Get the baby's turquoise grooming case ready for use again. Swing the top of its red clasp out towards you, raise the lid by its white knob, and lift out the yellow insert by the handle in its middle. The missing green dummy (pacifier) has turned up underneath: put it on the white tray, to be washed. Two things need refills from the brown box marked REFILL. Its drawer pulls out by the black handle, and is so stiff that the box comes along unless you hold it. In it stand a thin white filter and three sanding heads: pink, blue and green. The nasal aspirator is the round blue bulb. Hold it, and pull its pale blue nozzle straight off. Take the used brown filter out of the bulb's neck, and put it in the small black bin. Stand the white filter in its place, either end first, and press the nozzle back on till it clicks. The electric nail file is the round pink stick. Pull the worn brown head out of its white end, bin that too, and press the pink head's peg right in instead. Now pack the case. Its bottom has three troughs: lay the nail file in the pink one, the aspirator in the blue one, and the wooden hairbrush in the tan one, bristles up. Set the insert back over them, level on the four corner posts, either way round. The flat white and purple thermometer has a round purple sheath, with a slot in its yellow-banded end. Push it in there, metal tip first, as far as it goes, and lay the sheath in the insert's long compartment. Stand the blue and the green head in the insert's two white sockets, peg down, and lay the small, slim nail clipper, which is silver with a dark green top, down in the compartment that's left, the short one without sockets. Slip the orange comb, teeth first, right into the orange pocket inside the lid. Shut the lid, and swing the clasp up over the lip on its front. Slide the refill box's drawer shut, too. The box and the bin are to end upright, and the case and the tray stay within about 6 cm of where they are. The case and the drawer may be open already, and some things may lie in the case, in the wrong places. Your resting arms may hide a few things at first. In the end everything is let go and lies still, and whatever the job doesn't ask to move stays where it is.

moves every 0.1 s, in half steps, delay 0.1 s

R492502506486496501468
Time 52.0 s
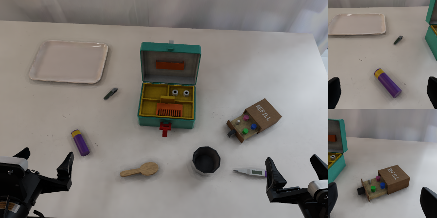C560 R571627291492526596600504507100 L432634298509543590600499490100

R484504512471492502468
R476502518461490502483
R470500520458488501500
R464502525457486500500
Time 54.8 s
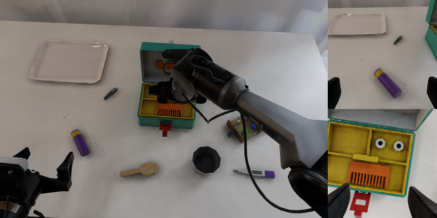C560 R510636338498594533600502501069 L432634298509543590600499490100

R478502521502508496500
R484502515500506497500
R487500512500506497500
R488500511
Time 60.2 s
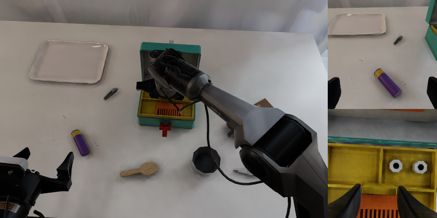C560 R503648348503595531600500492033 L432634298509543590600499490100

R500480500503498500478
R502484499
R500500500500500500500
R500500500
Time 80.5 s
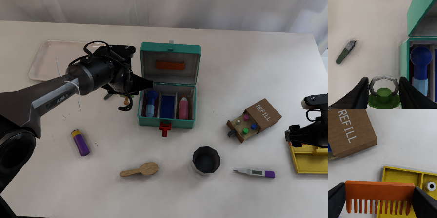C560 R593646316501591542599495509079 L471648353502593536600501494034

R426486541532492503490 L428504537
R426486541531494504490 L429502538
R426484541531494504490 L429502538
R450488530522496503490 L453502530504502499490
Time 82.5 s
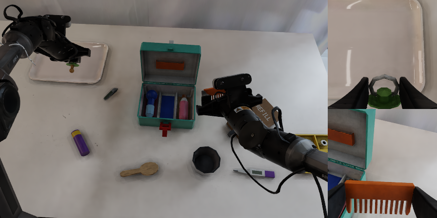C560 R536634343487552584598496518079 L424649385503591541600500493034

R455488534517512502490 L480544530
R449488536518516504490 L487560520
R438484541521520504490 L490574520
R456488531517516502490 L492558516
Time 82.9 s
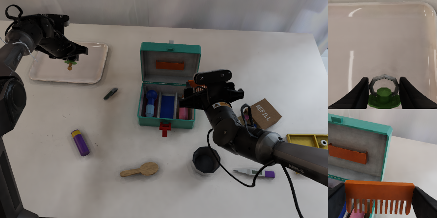C560 R526631349489543590599497513079 L421655390503592539600500492034

R457488530518518504490 L494546515
R453490530518520504490 L497538512
R452488533519522506490 L498536511
R461492524515520504490 L498536507
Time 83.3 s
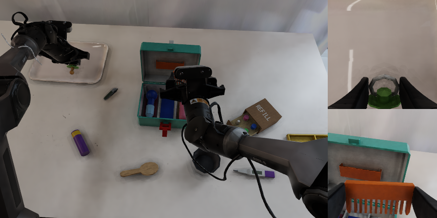C560 R515629354495534594600500505079 L420661391503592539600500491034

R471494522514518502490 L500532503
R479496518512516503490 L498526501
R482496516511516502490 L498520501
R487498512508514501490 L498518501
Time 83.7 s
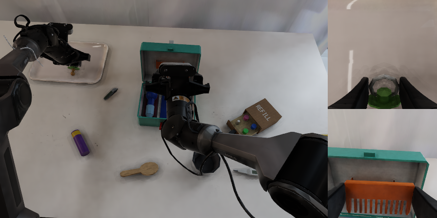C560 R509628357501527596600504497079 L420663392503592540600500491034

R490498510507512502490 L498518501
R494500509506510501490 L498518501
R494500509507510500490 L500516500
R493502508506510498490 L500510500
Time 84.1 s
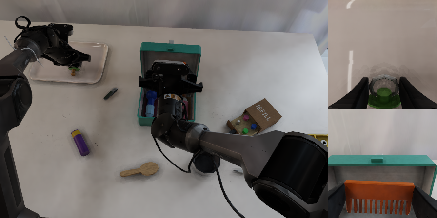C560 R505627359505524597599507493079 L420665392503592540600500492034

R494502505506510498490
R500502503503508498490
R504504502502506496490
R508504501502504496490
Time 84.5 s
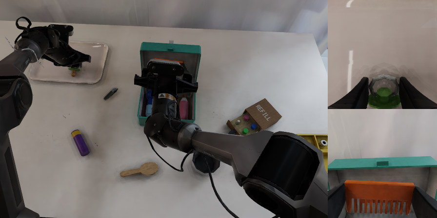C560 R503626360507521597599509490079 L420665392503592540600500492034

R508504501
R508504501
R507506500
R507504500
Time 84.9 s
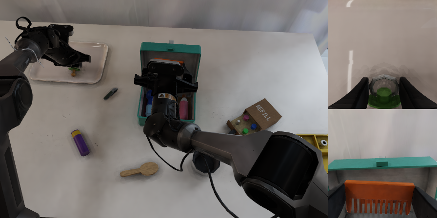C560 R504627360508521597599508490079 L420665392503592540600500492034

R504504499
hold
hold
hold
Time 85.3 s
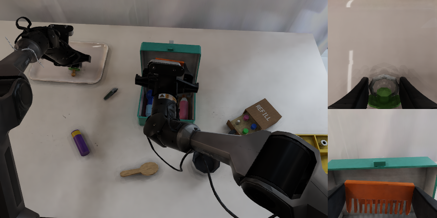C560 R504627360510520597599508489079 L420665392503592540600500492034

hold
R501504504502500499490 L500502500500500500515
R501506512504500499490 L500502500502500499515
R501504512 L500502500500500500512
R501502514507498500490 L500494500
R502498519508500501490 L500488503
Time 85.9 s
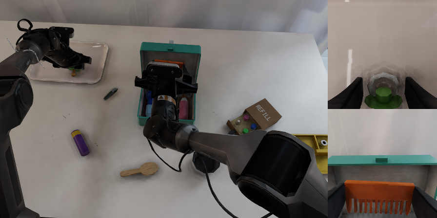C560 R504628361509519598599505490079 L420667392503592539600500492048

R504496519510500503490 L500488503
R506496521510500503490 L498484501
R507494522510500503490 L500478500
R506494521510500503490 L500476500
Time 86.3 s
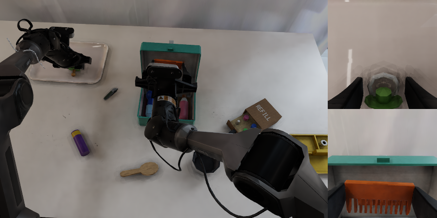C560 R504630363508515598600505491079 L420667392503592539600500492048

R506494521508502504490 L500472500
R504492522508502504490 L499470498
R504492522505502504490 L499474498
R504492522505502504490 L499472498
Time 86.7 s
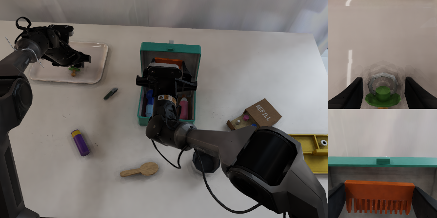C560 R504630365508512599600504492079 L420665392503592539600500492048

R505492524505500504490 L498472497
R506492521505500504490 L498474497
R504492522 L498472497
R504492522 L498472497
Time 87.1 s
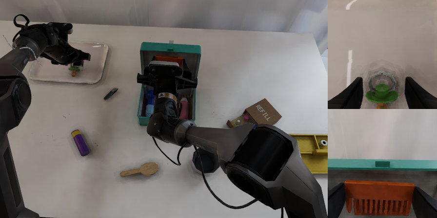C560 R504631368508511599600504492079 L420663392504592540600500492048

R503492520 L496472498
R502494523 L496472498
R501496524 L495472496
R501498522 L496474495
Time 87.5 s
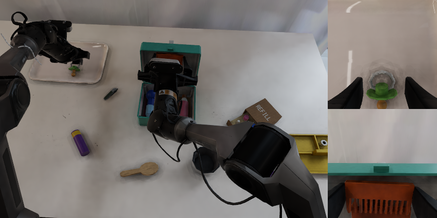C560 R505630370508509599599505491079 L421660391504592540600500491048

R501498522 L498472497
R501496522502500503490 L498470497
R500496520 L496472498
R502500516502500506490 L498472497
